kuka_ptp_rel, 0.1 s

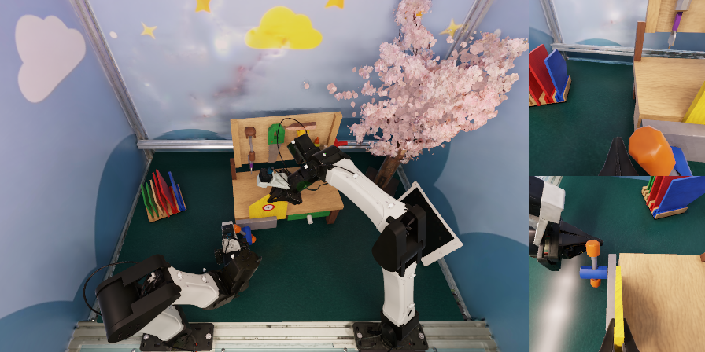R joints 34 116 114 -64 -38 -57, 334 37 228, -7 69 -72, 99 12 2, 6. L joints -56 84 16 41 -67 -25, 274 171 127, 96 21 -17, 22 -98 0, 0. Camera -124 68 897, 63 -1 -77, -1 -100 1

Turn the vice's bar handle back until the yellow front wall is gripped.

R: GRIP(0.0)
L: PTP_REL {A1 -0.65, A2 0.13, A3 1.88, A4 -2.58, A5 -0.57, A6 -0.83}
